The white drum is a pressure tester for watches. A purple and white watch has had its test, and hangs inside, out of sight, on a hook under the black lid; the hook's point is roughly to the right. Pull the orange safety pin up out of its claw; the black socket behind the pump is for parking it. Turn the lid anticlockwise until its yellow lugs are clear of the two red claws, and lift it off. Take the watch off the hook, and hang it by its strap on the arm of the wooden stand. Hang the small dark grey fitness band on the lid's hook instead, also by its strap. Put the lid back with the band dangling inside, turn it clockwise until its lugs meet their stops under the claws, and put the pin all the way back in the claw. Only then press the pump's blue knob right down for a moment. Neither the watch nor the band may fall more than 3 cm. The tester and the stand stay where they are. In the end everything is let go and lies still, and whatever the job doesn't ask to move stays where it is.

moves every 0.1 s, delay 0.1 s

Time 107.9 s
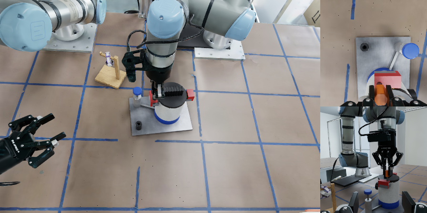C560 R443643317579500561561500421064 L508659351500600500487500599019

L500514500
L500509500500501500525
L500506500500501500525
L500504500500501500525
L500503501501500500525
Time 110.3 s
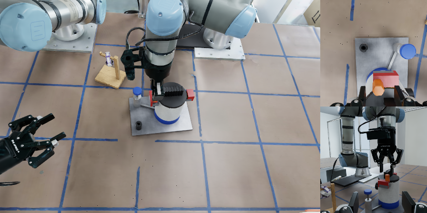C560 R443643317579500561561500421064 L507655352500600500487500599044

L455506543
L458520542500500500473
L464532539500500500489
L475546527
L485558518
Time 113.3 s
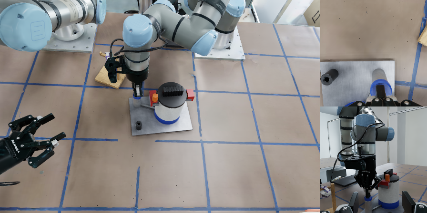C560 R443643317579500561561500421064 L492681366499600500487500599000

L500439502500500499540
L500422502500500499540
L500410501500500500540
L500415501500501500540
L500424501500501500540
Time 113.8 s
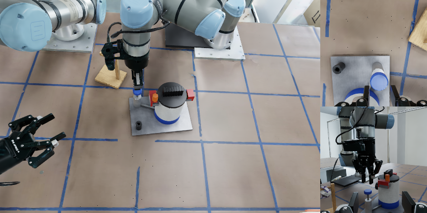C560 R443643317579500561561500421064 L492662366500600500487500599037

L500446501500501500540
L500465501500500500540
L500481501500500500532
L500490501500500500516
L500495501500500500509
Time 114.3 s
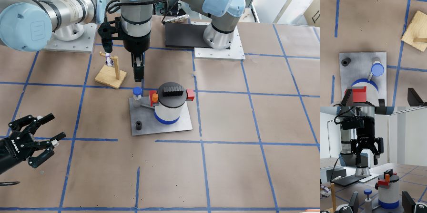C560 R443643317579500561561500421064 L492647366500600500487500599080

L500498501500500500508
hold
hold
hold
hold
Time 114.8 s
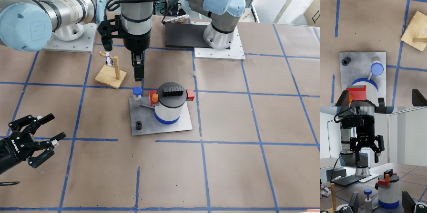C560 R443643317579500561561500421064 L492646366500600500487500599089

hold
hold
hold
hold
hold
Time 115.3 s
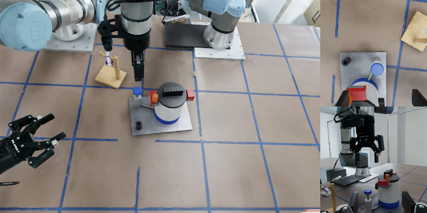C560 R443643317579500561561500421064 L492646366500600500487500599089

hold
hold
hold
hold
hold
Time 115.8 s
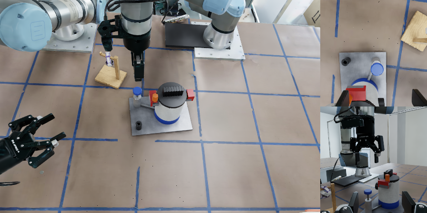C560 R443643317579500561561500421064 L492646366500600500487500599089

done
